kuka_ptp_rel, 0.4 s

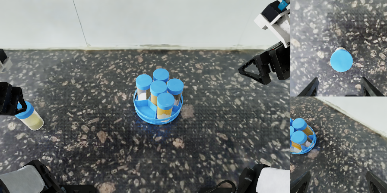R joints -27 72 64 -60 -36 -55, 285 -264 197, 54 39 -75, 58 -82 -1, 94. L joints 40 64 53 -64 10 39, 187 347 134, 31 3 -95, -1 -100 -3, 72. Camera -78 -1 547, 59 2 -81, 2 -100 -1

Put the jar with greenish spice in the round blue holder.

L: PTP_REL {A1 0.06, A2 0.80, A3 -0.17, A4 0.79, A5 0.34, A6 0.13}
L: GRIP(72.4)
